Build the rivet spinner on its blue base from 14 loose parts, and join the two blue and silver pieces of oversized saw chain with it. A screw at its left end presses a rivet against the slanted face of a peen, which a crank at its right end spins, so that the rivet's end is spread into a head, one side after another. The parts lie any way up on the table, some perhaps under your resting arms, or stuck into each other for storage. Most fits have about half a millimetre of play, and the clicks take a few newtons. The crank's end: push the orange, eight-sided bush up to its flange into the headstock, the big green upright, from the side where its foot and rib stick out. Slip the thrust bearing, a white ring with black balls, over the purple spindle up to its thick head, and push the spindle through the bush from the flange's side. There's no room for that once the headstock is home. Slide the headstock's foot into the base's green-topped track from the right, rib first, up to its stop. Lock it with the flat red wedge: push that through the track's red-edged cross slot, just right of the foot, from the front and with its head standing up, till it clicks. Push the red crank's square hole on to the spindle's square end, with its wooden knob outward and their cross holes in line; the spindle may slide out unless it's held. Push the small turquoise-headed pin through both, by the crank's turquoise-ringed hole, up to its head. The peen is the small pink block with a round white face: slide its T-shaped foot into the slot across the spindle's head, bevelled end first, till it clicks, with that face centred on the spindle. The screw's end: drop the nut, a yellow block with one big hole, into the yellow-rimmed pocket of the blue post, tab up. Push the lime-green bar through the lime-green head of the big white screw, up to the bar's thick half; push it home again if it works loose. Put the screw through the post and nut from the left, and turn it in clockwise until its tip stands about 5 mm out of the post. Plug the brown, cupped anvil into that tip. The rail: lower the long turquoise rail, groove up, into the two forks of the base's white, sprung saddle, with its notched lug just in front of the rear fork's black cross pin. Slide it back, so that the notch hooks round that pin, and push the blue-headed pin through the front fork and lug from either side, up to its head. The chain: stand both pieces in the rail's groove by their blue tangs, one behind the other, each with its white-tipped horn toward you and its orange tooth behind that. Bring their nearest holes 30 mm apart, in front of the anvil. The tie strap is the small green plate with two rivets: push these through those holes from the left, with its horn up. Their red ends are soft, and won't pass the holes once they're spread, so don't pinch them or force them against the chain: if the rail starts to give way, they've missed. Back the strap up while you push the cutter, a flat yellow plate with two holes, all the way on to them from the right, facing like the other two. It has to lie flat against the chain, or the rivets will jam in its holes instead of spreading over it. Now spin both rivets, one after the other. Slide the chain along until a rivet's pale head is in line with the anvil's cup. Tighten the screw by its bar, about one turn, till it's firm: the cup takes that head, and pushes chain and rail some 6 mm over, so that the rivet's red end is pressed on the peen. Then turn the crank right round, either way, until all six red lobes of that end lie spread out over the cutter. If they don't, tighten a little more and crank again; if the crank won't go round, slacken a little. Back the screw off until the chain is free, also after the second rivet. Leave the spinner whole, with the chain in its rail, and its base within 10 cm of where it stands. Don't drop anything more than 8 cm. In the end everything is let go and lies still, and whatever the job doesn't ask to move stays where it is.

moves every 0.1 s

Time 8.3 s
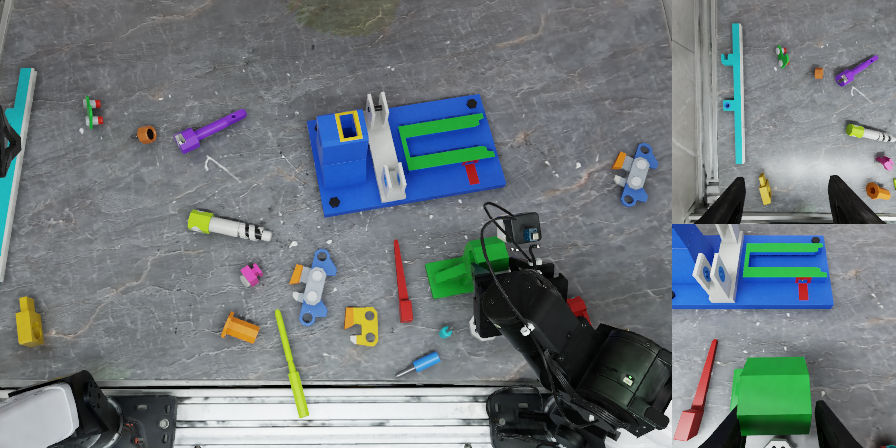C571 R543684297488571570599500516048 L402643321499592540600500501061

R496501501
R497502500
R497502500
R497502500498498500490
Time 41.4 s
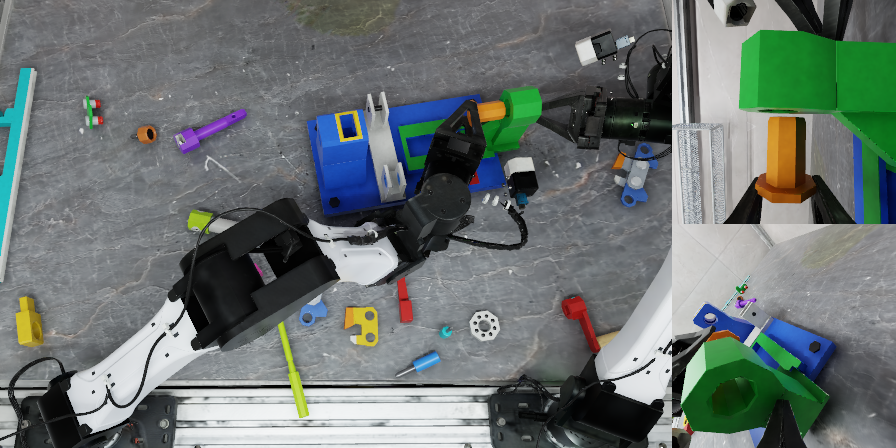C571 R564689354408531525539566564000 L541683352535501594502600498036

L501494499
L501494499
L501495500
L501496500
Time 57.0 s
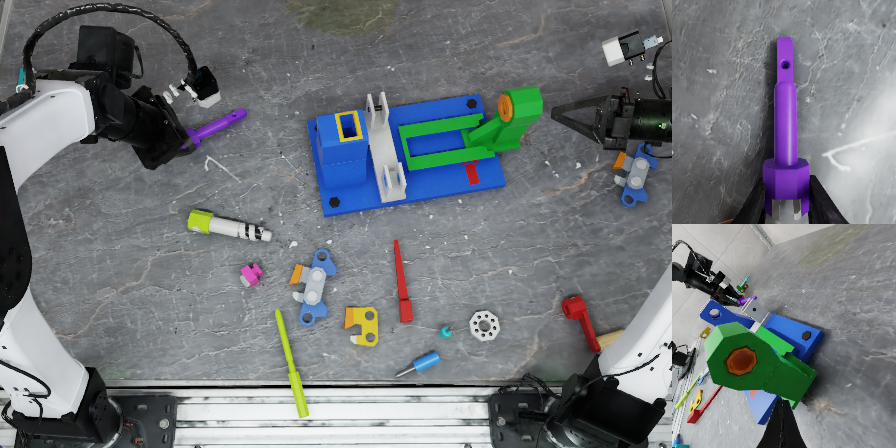C571 R572688353408531525539566564000 L438704352532592523555502416030

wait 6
R495501488500499494540 L500485500
R491503475499497488540 L500470500
R490500474501496486540 L500466499
R491491476506495480524 L501471497
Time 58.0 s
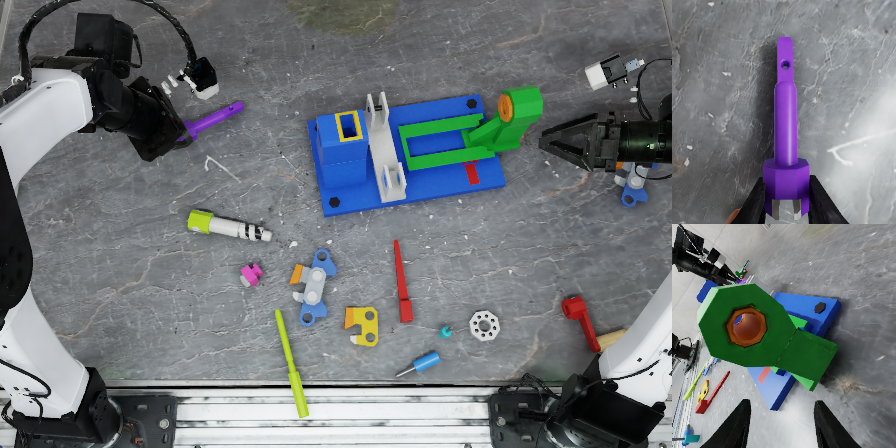C571 R568691344409537520541568560052 L437700353530593522555503417030

R492490475508495476516 L502478495
R495494480506496480505 L503481495
R495497480505496478500 L503480498503500497490
R495501477504495477500 L503479500504500497490
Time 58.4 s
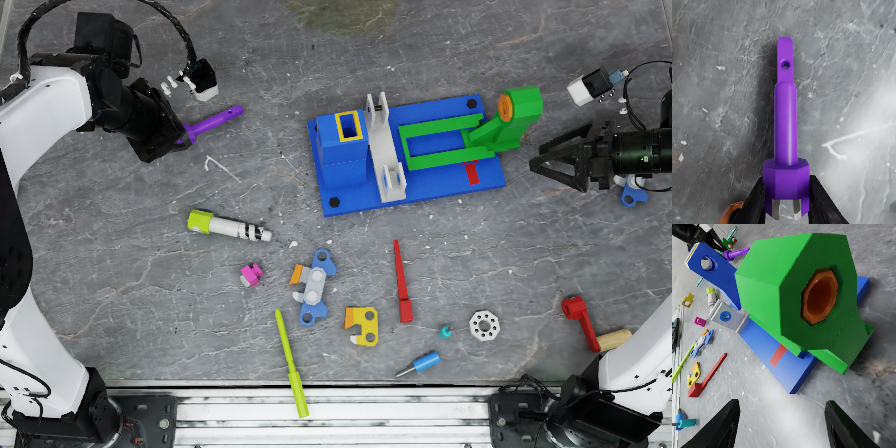C571 R564690335416552516549559564062 L437700352529594520555501417030

R496502478503496481500 L503479500504500497490
R496498478504496479500 L503481500503500497490
R496500477505496477500 L503488500502500497490
R497500479504497481500 L503496499
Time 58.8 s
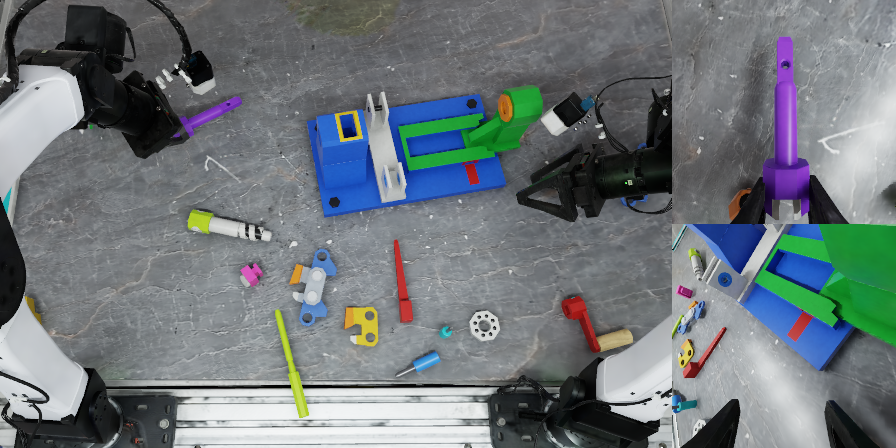C571 R559692324426566510555551566062 L437695352530592523555503417030

R496498479505497480500 L503500499
R497500478505497478500 L502500500
R497501481504498482500
R496499479504497480500
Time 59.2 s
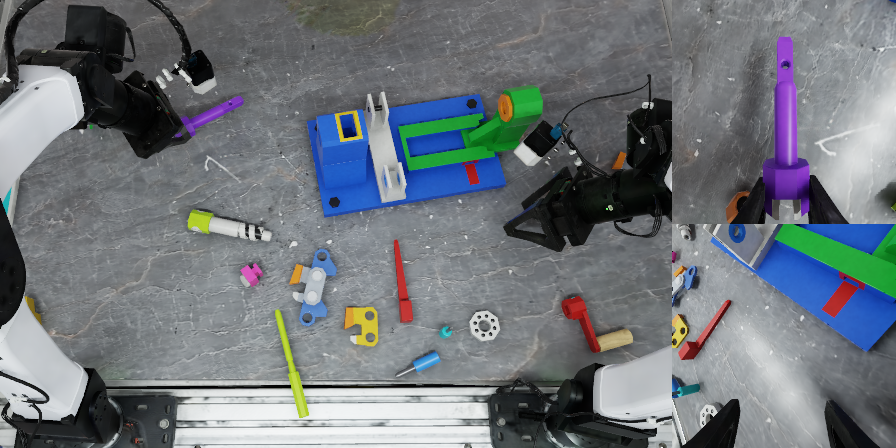C571 R556692315438578506559542569062 L438695352532592523555502417030

R497500478504498478500
R498501481503498482500
R498499479504498481500
R498501477504499479500
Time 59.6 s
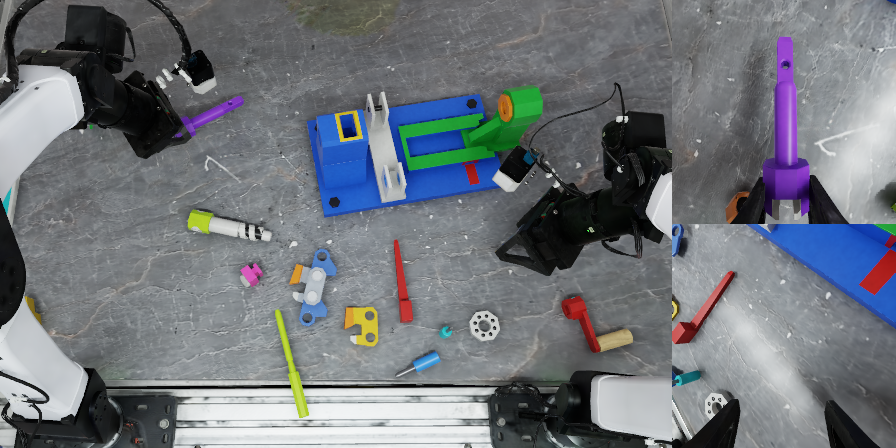C571 R552694306452587502561532572062 L438695352532592523555502417030

R498501480503499482500
R497499479504499481500
R498500478503500479500
R498501480503500482500
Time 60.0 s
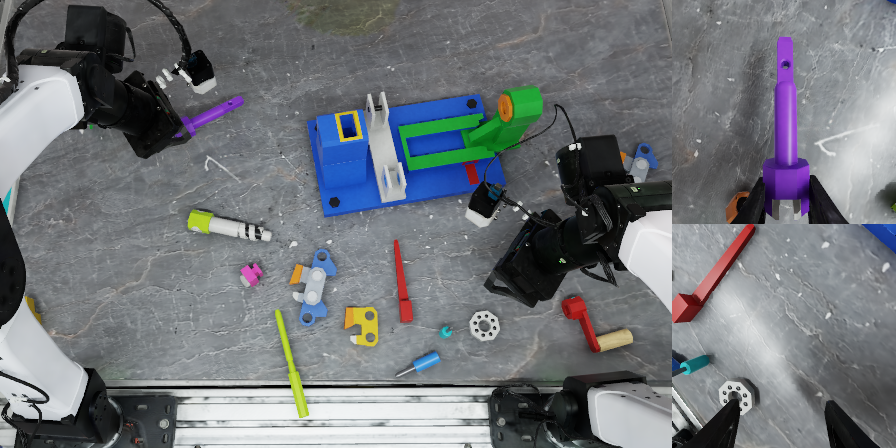C571 R548695295468595499560521577062 L438695352532592523555502417030

R499500479503501483500
R501500482504503483500
R499500480503502483500
R501498489504503488500
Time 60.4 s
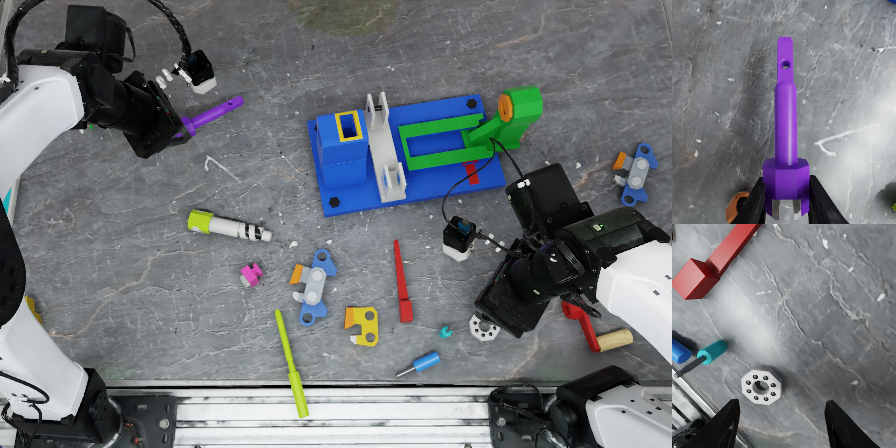C571 R545695287483598497559513580062 L438695352532592523555502417030

R503498494504504489500
R503498495504504491500
R500498493505502491500
R500497495505503493500
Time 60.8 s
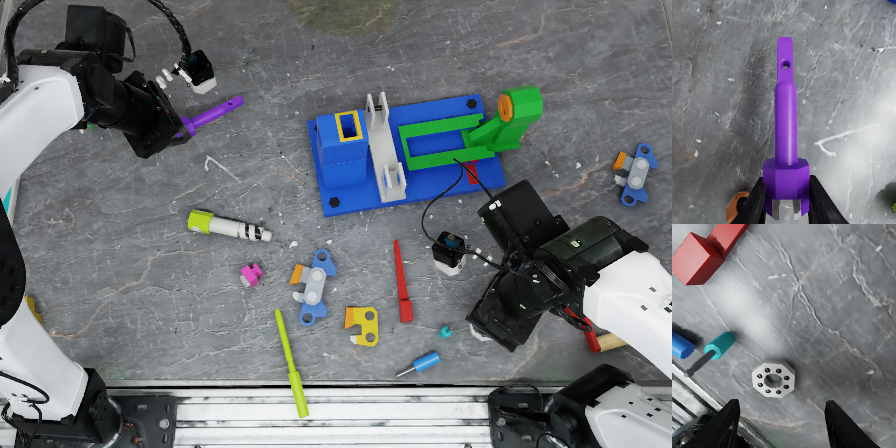C571 R545696283492600496559508580062 L438695352532592523555502417030

R501497497505503494500
R501497498505503495500
R500497498505502495500
R500497498505501495500
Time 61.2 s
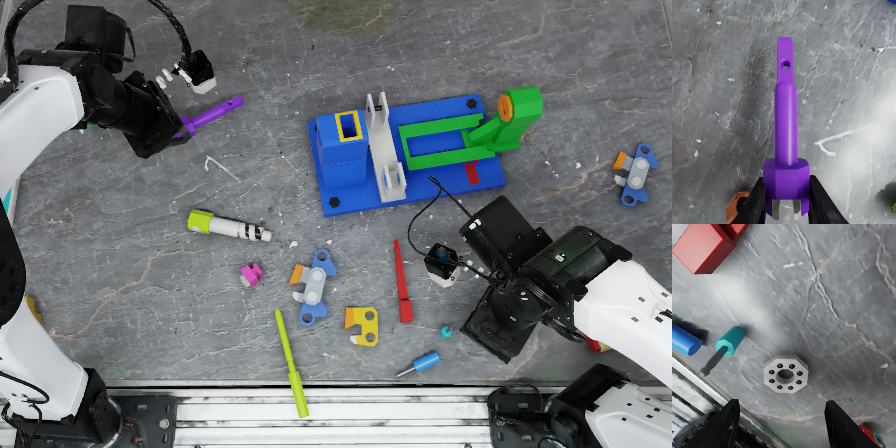C571 R544696280498600496559505580062 L438695352532592523555502417030

R500496500505502496500
R501496503505502498500
R501496506505502499500
R501496507505502500500
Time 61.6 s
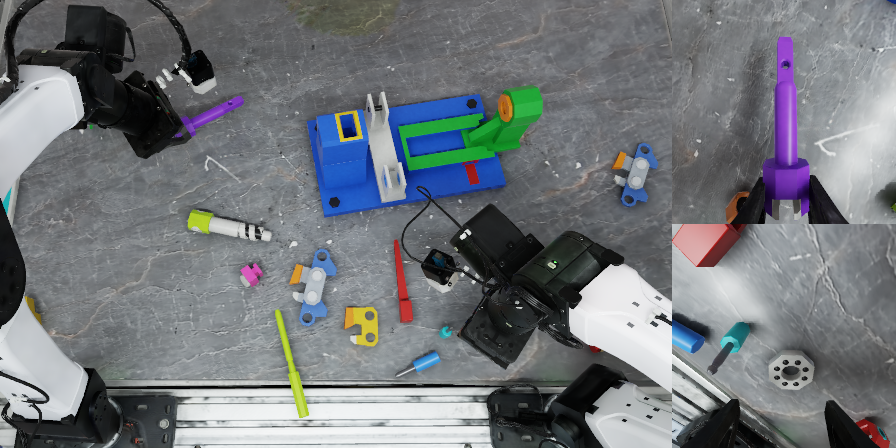C571 R544696279501600496560503580062 L438695352532592523555502417030

R501496507505501500500
R500496507505501500500
R500497506504501501500
R499497505504501501500
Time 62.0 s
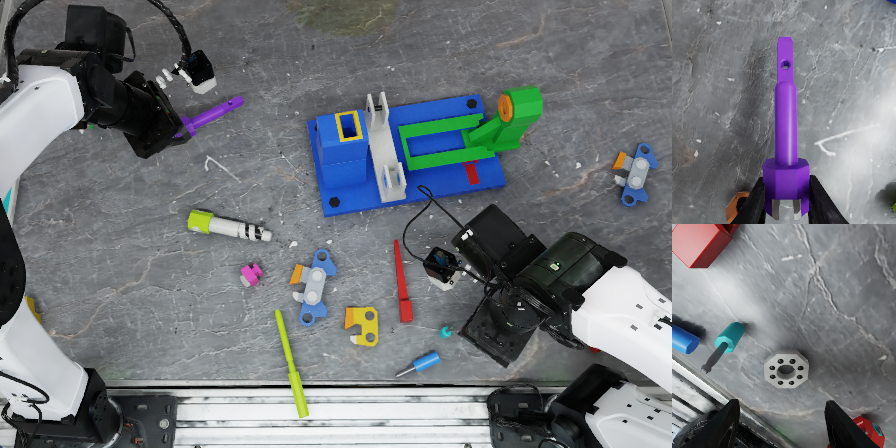C571 R544696279501600498561500579062 L438695352532592523555502417030

R499498504
R499499503
R498500502
R498500501
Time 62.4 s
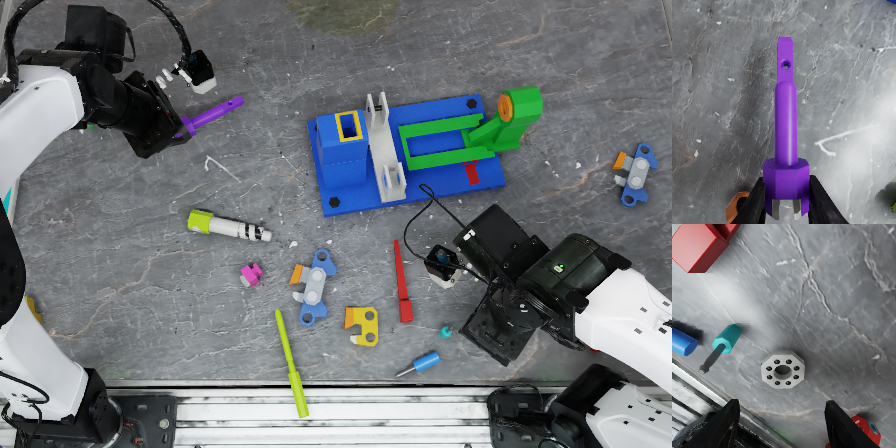C571 R544695280501600500561499579062 L438695352532592523555502417030

hold
hold
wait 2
R500509500
R501515501499500500500
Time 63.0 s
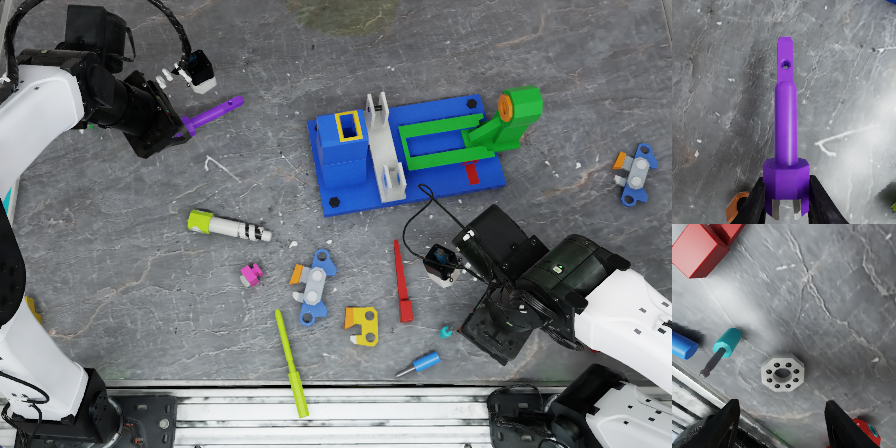C571 R544696280500600501561499579062 L438695352532592523555502417030

R502520501
R501516501
R500514502
R499511502
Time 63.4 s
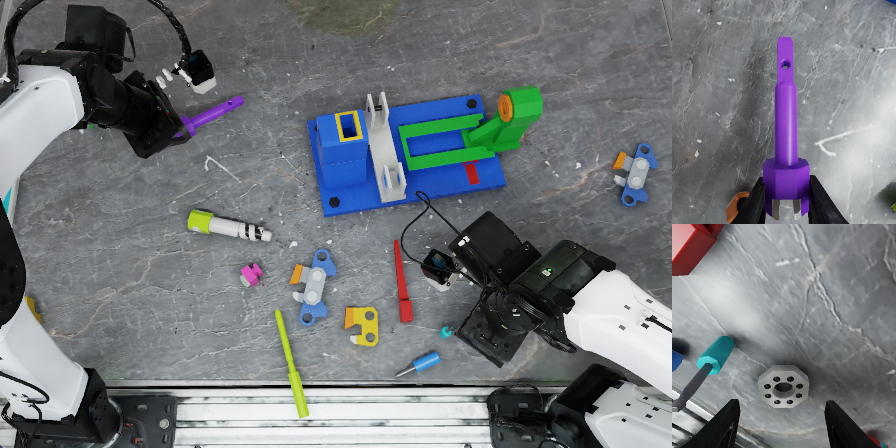C571 R544701280501600501561499579062 L438695352532592523555502417030

R500512501
R501512501
R501511501
R501510501
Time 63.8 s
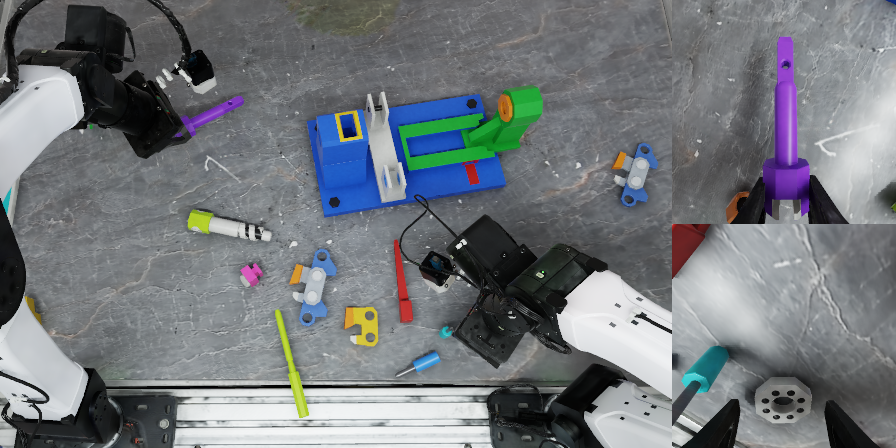C571 R544704280501600501561499579062 L438695352532592523555502417030

R501509501
R501507500498499500486
R502505499498499499486
R502503499498499499491
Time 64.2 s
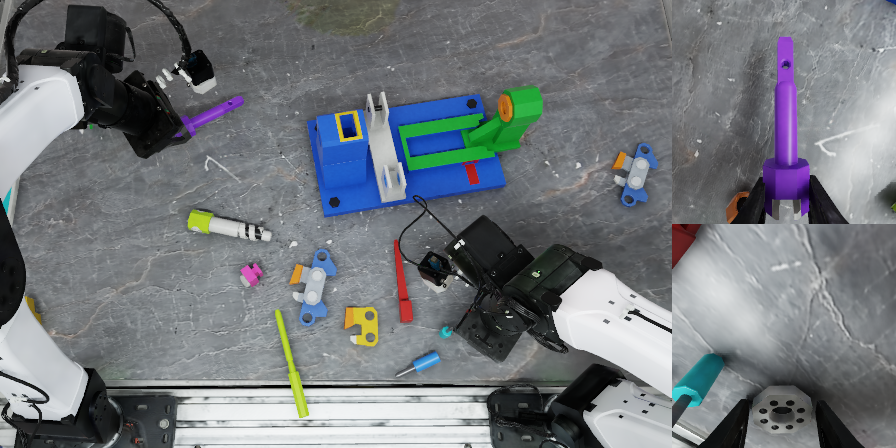C571 R544705281501600501561499579049 L438695352532592523555502417030

R502503499
R502502499
R502502499
R501502499499500500490
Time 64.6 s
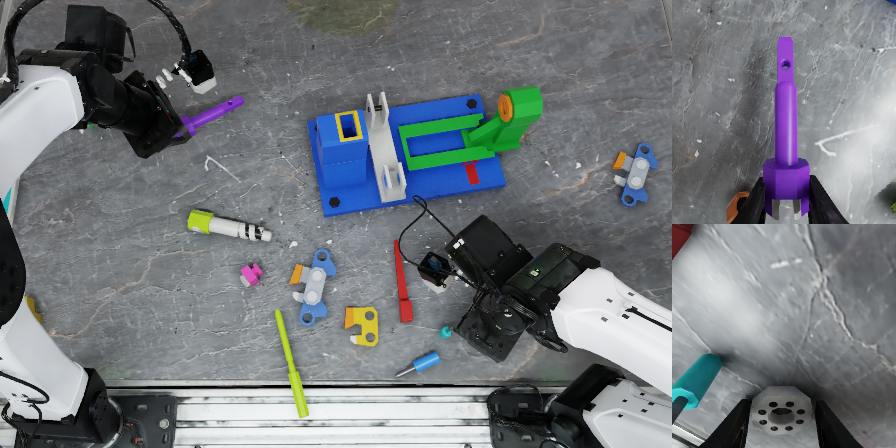C571 R544706281501600500561499579046 L438695352532592523555502417030

R501501499499500500490
R501501499499500500495
hold
hold
